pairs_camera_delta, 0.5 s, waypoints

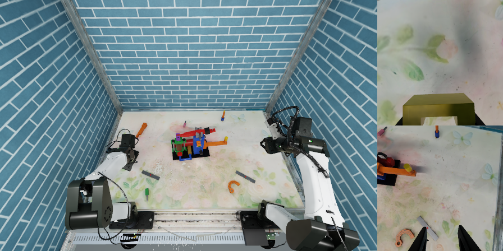R 359 82 717, -14 5 99, 97 -18 15, 35. L -330 195 858, -30 31 90, 32 -86 40, 60. Camera 861, -1 -64 -77

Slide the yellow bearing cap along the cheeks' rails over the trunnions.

R: position x=+1 y=+1 z=+0 rotation rx=-0.1 ry=+0.3 rz=+0.2 grip=-1 | L: position x=+47 y=-77 z=+6 rotation rx=+10.9 ry=+10.4 rz=+12.8 grip=-41
